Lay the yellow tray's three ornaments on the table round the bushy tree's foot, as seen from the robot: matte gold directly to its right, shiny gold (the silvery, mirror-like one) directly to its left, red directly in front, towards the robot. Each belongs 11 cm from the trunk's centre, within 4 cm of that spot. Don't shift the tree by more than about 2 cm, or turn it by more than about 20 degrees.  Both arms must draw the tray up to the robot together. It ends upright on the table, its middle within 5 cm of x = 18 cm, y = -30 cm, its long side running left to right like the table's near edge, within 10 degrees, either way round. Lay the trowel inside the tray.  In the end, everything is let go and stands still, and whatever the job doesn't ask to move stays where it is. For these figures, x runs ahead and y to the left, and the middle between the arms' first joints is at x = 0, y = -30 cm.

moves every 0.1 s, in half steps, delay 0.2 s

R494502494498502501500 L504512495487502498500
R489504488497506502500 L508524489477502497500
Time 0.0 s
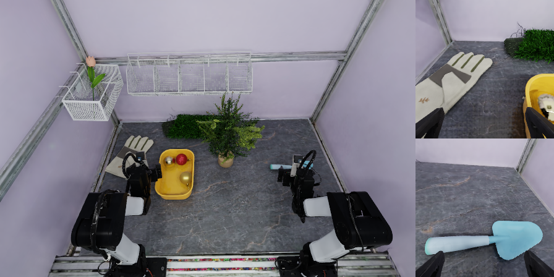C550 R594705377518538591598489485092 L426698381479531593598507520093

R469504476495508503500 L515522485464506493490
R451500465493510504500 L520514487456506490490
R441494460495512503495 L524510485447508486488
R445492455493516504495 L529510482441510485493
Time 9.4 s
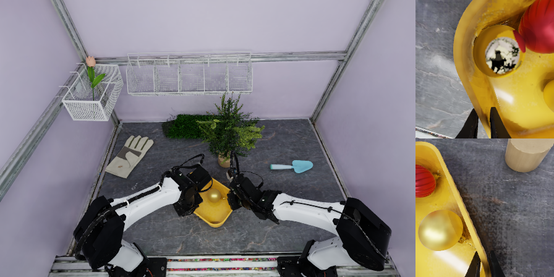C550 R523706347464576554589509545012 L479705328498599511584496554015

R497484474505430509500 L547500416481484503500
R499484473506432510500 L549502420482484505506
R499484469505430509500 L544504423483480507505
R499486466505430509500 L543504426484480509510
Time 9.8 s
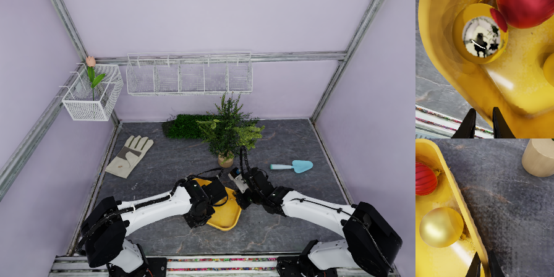C550 R526706347451576542574511566011 L490704317501600507584496555021

R498484467505432509500 L542504427484480509508
R493480472508436510500 L535504435487482510512
R489480476508440510500 L529506441491484512509
R485482481506452510500 L513508454492486511508
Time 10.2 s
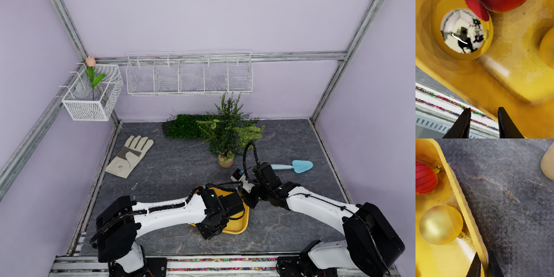C550 R529706346442576528556512582010 L502704308502600503581497559033

R484484484506462510500 L501508465493490513500
R484484488506474510500 L485510476493492513500
R485486490505480509500 L480512484494496515500
R485488490503484510500 L474512487494498515500
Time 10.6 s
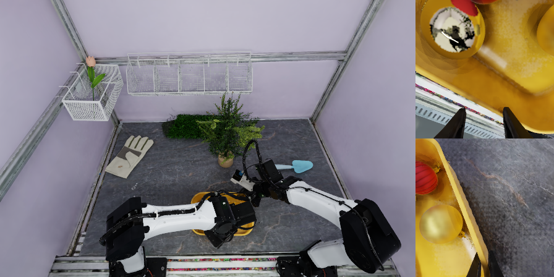C550 R529705345438576519542512590010 L509703302503600502578497562042

R487488489503486510500 L474514487494498515500
R489490488503486510518 L472514486494498515516
R489490488502486508518 L470512487494498515516
R490478487499488510511 L467500486495500516509
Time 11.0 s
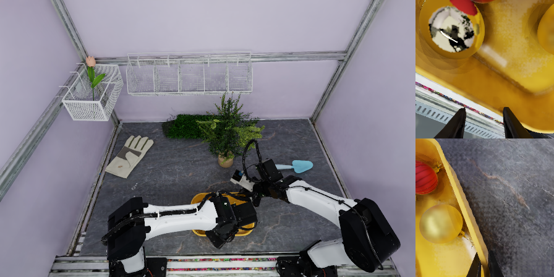C550 R529705345437576518540511591013 L509703302503600501577497563046

R489466488496492509500 L466486484495500516500
R491440496499498510500 L465466487494506517500
R492416502502504512500 L465448490493512516500
R506418506508518514508 L458458498491528517500
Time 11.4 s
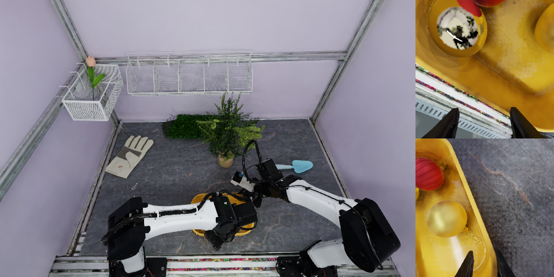C550 R530705344439577516538511592027 L509702302502600500577498563058

R522432506511534512508 L446478505489542517500
R536454503509546509512 L435496511487552521500
R546476500507552508508 L434500516486556519500
R548484501508556507511 L435500515486560519500
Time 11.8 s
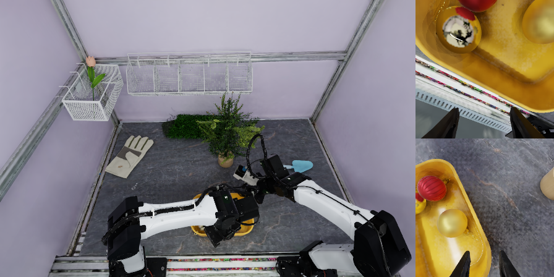C550 R532695345439575525546508589036 L508696303500600498585501553058

R546482504510556506507 L437500514486562519500
R545476507513558507511 L441500512486562519506
R542474509514556508508 L442502511483562519506
R542480506512556509511 L448504509484560520505
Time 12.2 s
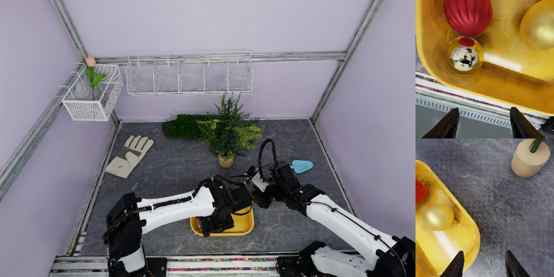C550 R541694344450575542568504573050 L502696307494600495595507529059

R540482505512550509508 L452504504485554518500
R532484505509544509500 L459502500486546517500
R527486503509536509508 L461500499488538516500
R522488502508530510507 L463500500491532517500
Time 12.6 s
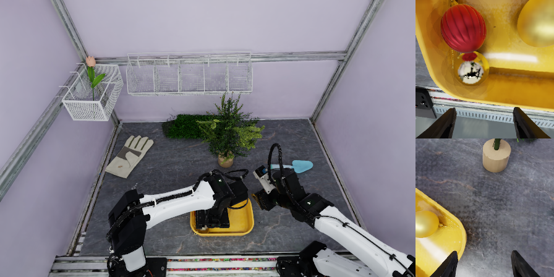C550 R548692343462573557584500555062 L498696310489599492599512503065

R518490499508526510500 L463500500491528517500
R515490498508524510500 L463500503491526517500
R511488499507520508500 L463500503493522516500
R508488498507518508500 L463500504494520515500
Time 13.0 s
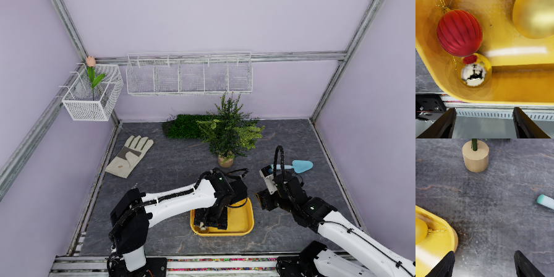C550 R553691343472571564591499542069 L497696310486598490598513487065

R507488496509516509500 L465500503495520516500
R501488497508512510500 L467500502495514516500
R497488499508508510500 L469500501497510515500
R496492500505504509500 L470500500497506515500
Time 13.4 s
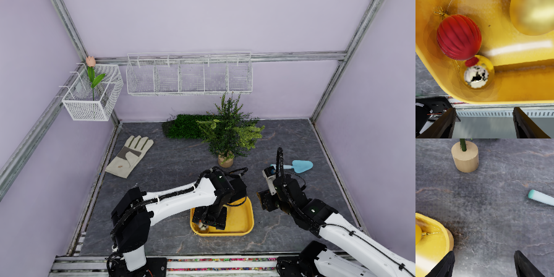C550 R555690343478570567594497534069 L496696311484598490597514478065

R493492499505502509500 L470500500499504514500
R491492500505500509500 L472500499499502514500
R491492500506500510500 L471500498498500513500
R491492500505500509500 L474500498498500513500
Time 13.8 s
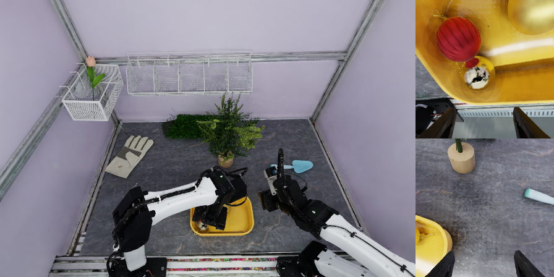C550 R556690342479570568595497532069 L495696312482598490596515475065

R489492501504500507500 L481500499498500508500
R490492503503498505500 L487502498
R493494504 L495502498
R497496504
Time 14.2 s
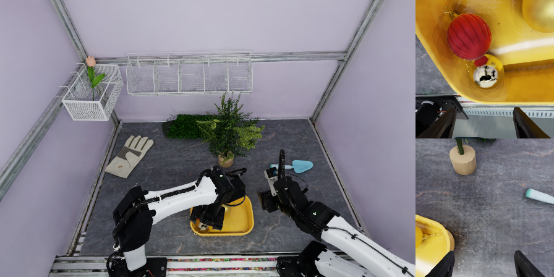C550 R555690342478568569595499531069 L492696312478597489595519475065

hold
hold
hold
hold
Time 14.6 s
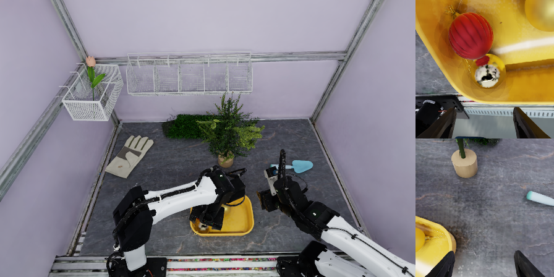C550 R554689343477567570595500531069 L492696312477597489595519474065

hold
hold
hold
hold
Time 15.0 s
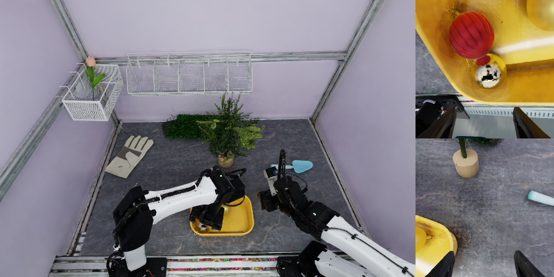C550 R554689342476568570595501532069 L492696312477597489595520474065

L508510507502500499500
L517522514503500496500
L517546518
L516564521503500494500
L507576517504502495500
L506580515505502493500
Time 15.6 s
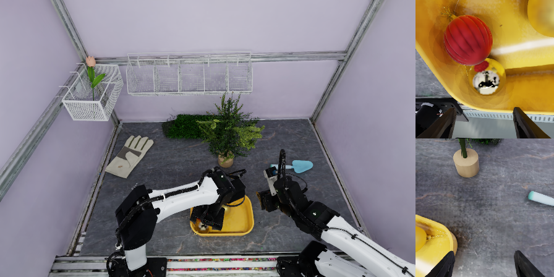C550 R554689342476568570595501532069 L492699312476597488595520475065

L506568515505502493500
L507554512505500493500
L509530511504500495500
L509514509504500495500
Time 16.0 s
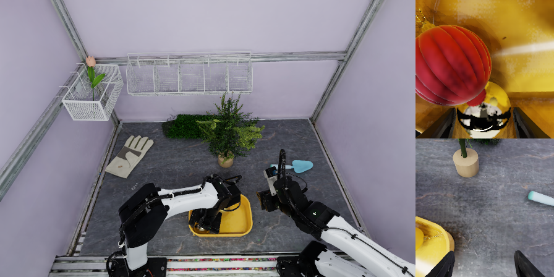C550 R554689342476568570595500532069 L490711313475596487594521474065

L509504509
L508502507
L506502506
L506502506
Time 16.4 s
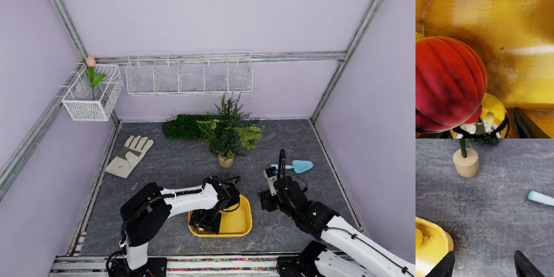C550 R554689342476568570595500532069 L490714313476596488595520475065

L506502506
L505502504
L504500503502502499484
L503500501500500500484
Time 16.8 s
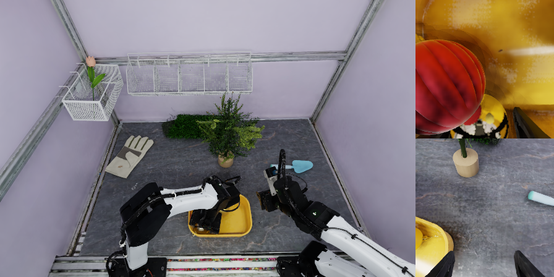C550 R554689342476568570595500532069 L490714314477597489595520475065

L500498500500500500490
L498498497499500503493
L495474496497500504493
L490450494497500506493
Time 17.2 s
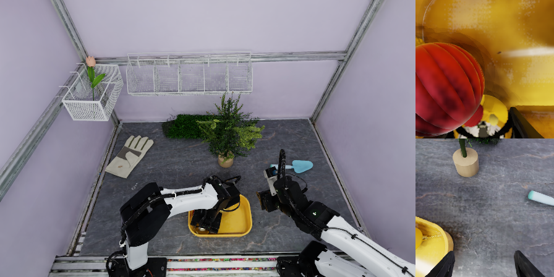C550 R554689342476568569595500532069 L491714314477597489595520475056

L492410493
L493378495
L495378496500500500490
L494390494501500497490
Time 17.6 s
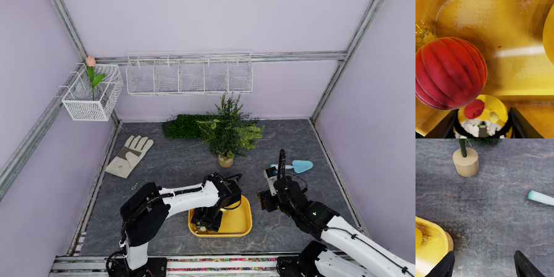C550 R554689342476568569595500532069 L491709314476596488594521474056

L487426489
L484454488
L484472488
L491476491
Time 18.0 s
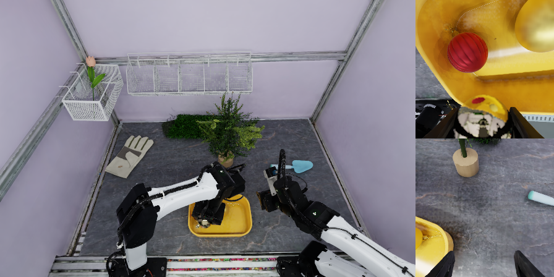C550 R554689342476568570595500532069 L493696315477597489595519475056

L494476494
L497478495
L498478497
L500484496
